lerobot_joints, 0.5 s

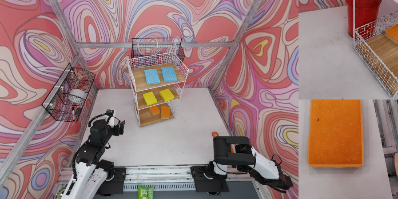R joints -107 70 36 -60 -40 -102, 59 -482 88, 62 -14 -77, -13 -99 8, 91. L joints -15 30 39 -34 -2 -1, 237 247 249, 88 -19 -44, -22 -98 -1, 90. Camera -132 57 884, 64 -1 -77, -1 -100 0
{"right_j1.pos": -106.7, "right_j2.pos": 69.9, "right_j3.pos": 36.3, "right_j4.pos": -59.7, "right_j5.pos": -40.0, "right_j6.pos": -102.2, "right_grip.pos": 100, "left_j1.pos": -15.0, "left_j2.pos": 30.4, "left_j3.pos": 38.5, "left_j4.pos": -34.4, "left_j5.pos": -2.3, "left_j6.pos": -0.5, "left_grip.pos": 98}

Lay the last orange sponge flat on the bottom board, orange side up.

{"right_j1.pos": -109.6, "right_j2.pos": 72.9, "right_j3.pos": 37.2, "right_j4.pos": -67.0, "right_j5.pos": -42.7, "right_j6.pos": -109.2, "right_grip.pos": 100, "left_j1.pos": -13.8, "left_j2.pos": 30.2, "left_j3.pos": 38.6, "left_j4.pos": -33.6, "left_j5.pos": -0.1, "left_j6.pos": 0.3, "left_grip.pos": 99}
